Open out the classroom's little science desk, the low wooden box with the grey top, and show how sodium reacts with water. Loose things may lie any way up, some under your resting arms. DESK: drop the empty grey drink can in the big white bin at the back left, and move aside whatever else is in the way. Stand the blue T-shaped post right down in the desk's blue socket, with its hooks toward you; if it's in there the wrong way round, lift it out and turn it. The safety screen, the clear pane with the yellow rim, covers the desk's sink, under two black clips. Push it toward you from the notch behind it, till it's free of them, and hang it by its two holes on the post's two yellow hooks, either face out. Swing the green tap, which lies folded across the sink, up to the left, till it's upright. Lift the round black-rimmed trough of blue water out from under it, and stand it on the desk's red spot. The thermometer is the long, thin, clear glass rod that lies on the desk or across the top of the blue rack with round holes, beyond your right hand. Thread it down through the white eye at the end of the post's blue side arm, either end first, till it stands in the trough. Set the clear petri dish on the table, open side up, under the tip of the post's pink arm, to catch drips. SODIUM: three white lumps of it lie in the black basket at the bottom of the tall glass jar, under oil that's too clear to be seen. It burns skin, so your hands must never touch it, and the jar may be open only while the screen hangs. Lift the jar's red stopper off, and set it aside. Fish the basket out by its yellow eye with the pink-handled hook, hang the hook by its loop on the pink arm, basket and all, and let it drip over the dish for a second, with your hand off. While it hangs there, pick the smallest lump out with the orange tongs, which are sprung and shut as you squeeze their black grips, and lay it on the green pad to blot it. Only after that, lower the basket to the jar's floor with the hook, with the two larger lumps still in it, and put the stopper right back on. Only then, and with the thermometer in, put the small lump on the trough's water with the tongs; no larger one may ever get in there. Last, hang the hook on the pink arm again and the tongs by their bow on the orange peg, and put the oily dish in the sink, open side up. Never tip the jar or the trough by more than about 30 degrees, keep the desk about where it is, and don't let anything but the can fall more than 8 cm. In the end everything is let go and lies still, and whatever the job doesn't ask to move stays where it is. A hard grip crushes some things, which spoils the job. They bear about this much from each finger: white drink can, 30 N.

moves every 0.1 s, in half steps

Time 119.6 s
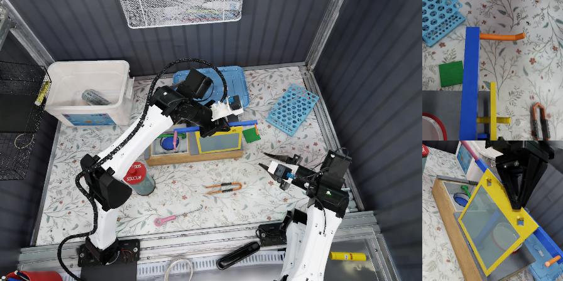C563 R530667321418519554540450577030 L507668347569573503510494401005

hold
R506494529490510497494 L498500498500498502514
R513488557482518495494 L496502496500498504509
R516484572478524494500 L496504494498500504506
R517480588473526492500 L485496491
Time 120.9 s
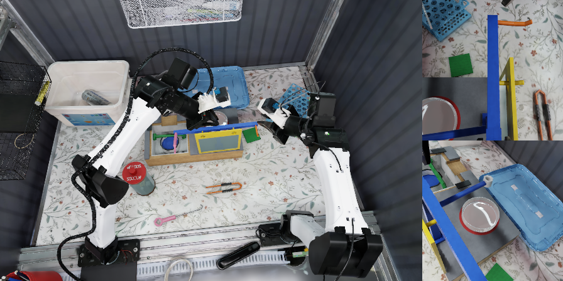C563 R531662354433552554550477584025 L497662350569572503509496400013

R486506569473518490500 L436508523504504502500
R483516567473518488500 L432512527504504504500
R479518566473518488500 L427514530504504504500
R476524568473518488500 L425526530501504508500
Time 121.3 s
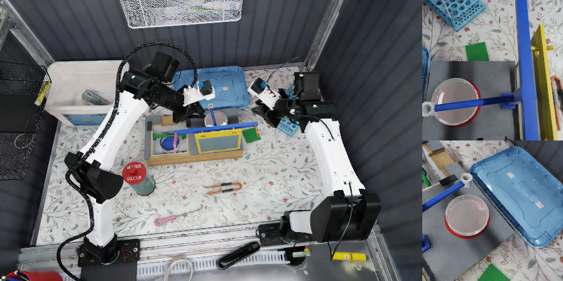C563 R527665367440563550553485583025 L485662358569572506510500400013

R475526564473518488500 L429534530501504512500
R473528562473516488500 L433546533499504514500
R481520541481514490500 L454548520497504512500
R481526537483514491500 L455564514495502518521
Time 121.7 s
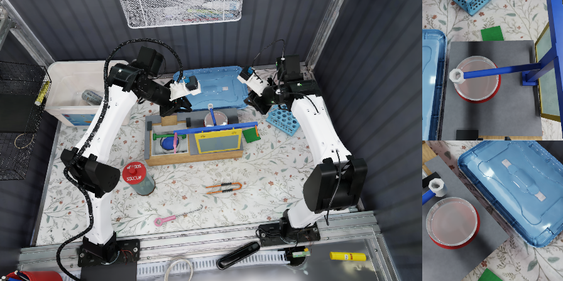C563 R523670377447572544558492581025 L475665364567574509510504401018

R475530536481514488500 L453574512494500524521
R464534549481514486500 L442588517496498530512
R473530536485512489500 L449578516496496528500
R475546508485510489500 L451590514493496532500
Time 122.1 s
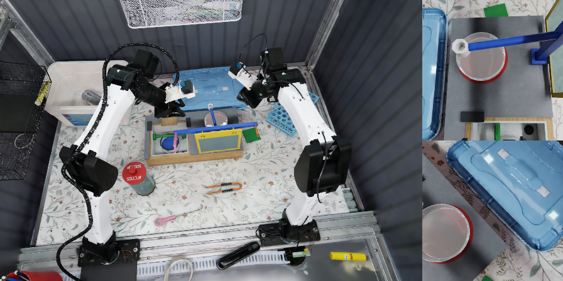C563 R518676385453579540561496579025 L469672367561579510510505401034

R475554490485510487500 L455598510495496534500
R463564485485508487500 L453612508493496538500
R476570496485504489500 L452616504493496540500
R499566508485502489500 L454598502495498536500
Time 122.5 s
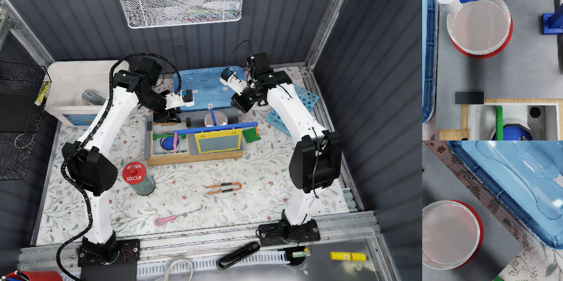C563 R513684383458584534561499579025 L464684367550586508509504401034

R514552519489502491500 L458588501495498532500
R516534519495500494500 L462578497496498530500
R513510513 L470560498496498524500
R511496513 L474552494494498520500
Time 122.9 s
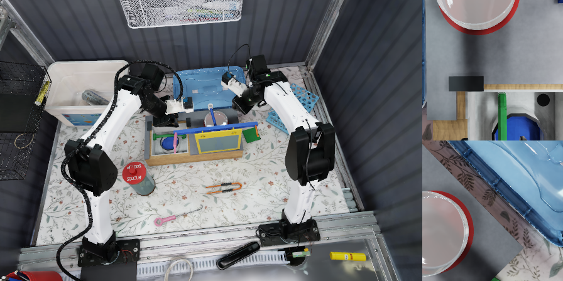C563 R515691385461587530562501578025 L461691368543590508509505401034

R511490517 L479548490493498517500
R513492519502500500500 L479550484489498515500
R513496517 L479550482489498515500
R511498511 L481550482489498515500
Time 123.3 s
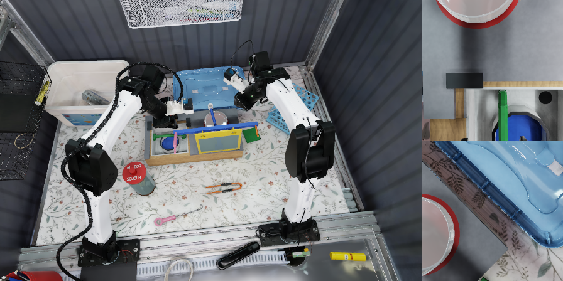C563 R517690389462587532563500578025 L460693368541591508509504400034

R507496511500498500500 L481550482489498515500
R505496508 L481546482489498515500
R504496506 L483544483489498515500
L483540483489498513500
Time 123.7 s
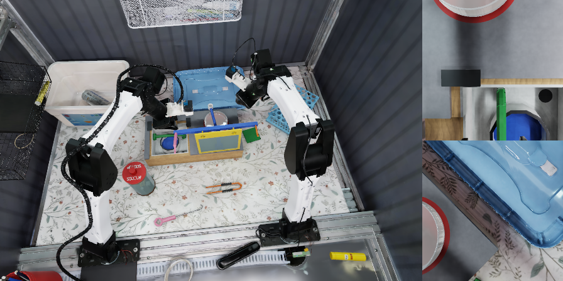C563 R519690391462587532563499577025 L460695367540592507509504400034

R498498498 L485540483489498513500
R496498496 L485540483489498513500
R494496496 L485538485489498513500
R494496496 L485538483489498513500
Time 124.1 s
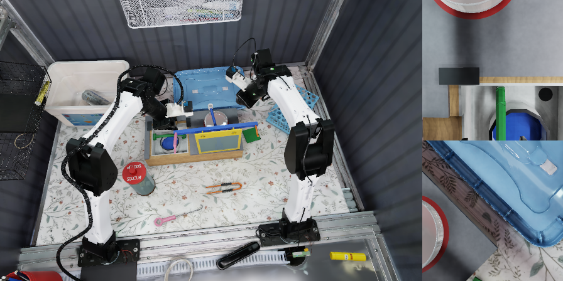C563 R519690391462587532563499578025 L459696367538592506509503400034

R494496498 L487532485491500511500
R496496498 L491522487493500507500
R496498500 L495508492
L498502496
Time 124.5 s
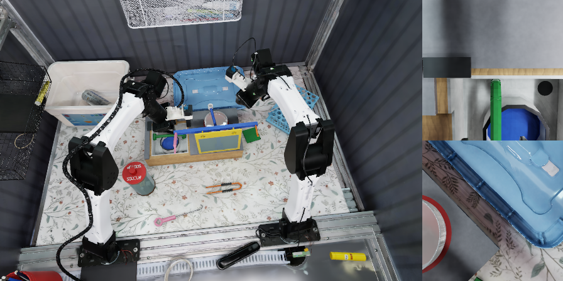C563 R518690391461587531562500578025 L457700366535594504510500400034

L498498496
hold
hold
hold
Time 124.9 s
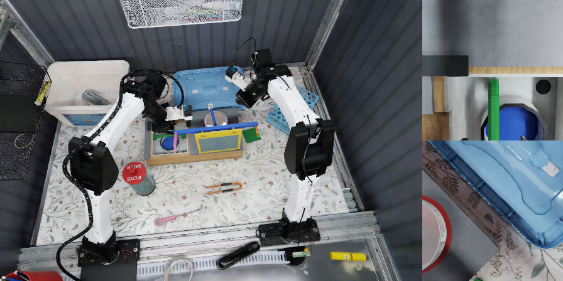C563 R518690391461587531562500578025 L457700365534594503510500400034

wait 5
L511516509502500498500
L521532516506498496500
L519530516506498496500
L523538514
L523532514504498498500
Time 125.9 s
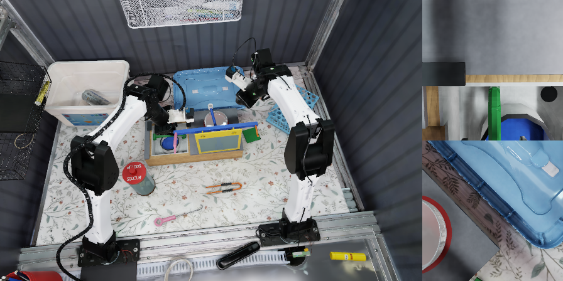C563 R518690391461587531562500578025 L459705366534594504509501400034

L519530512
L517532509
L513532509
L513530509
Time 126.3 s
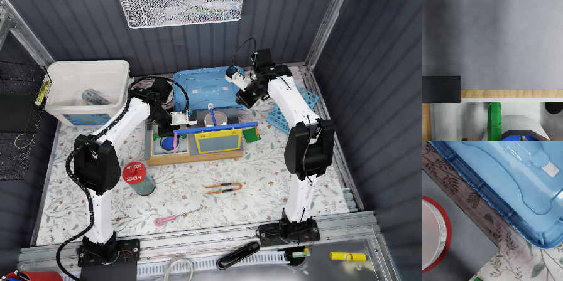C563 R518690391461587531562500578025 L461708366535594504509501400034

L511528507
L511526507500498500500
L510526505
L510526505498498500500
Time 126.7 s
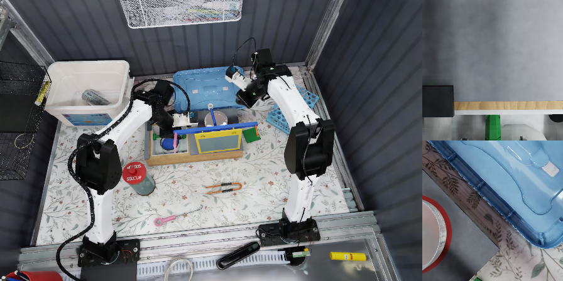C563 R518690391461587531562500578025 L461711366535594503509500400034

L508522503
L508518503
L508512503
L508510505
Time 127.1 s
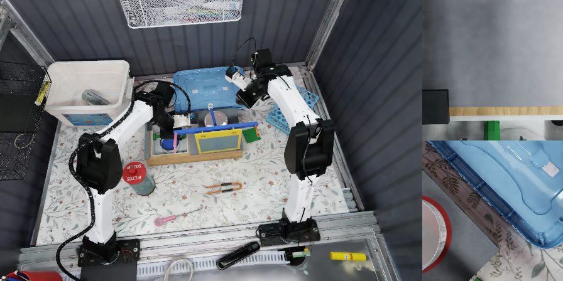C563 R518690391461587531562500578025 L462712366534594503509500400034

L508510505
L506510504
L506508502
L504504502
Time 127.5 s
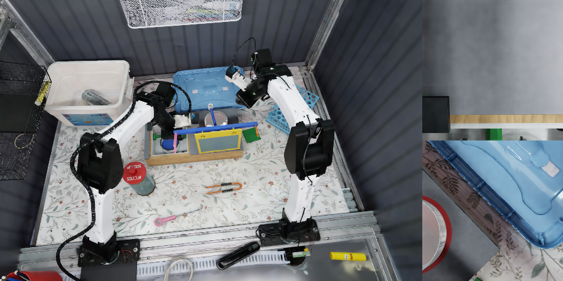C563 R518690391461587531562500578025 L462714366535594503509499400034

hold
L500502500500500500495
L500500500500500500495
L500500500500500500495
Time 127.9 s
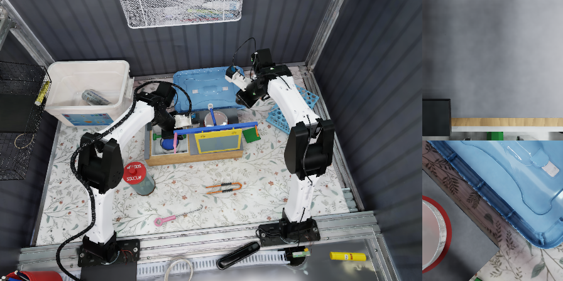C563 R518690391461587531562500578025 L463714366535594503510500400029

L498500500500500502495
L498500500500500502495
L500500500500500500495
L500500500500500500495
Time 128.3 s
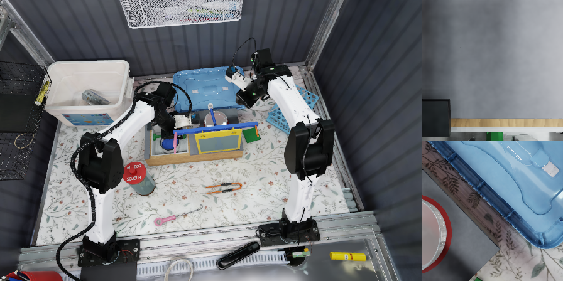C563 R518690391461587531562500578025 L463714366535594503510499400022

L500498500500500500495
L500498500500500500495
L500498500500500500495
L498498500500500500495
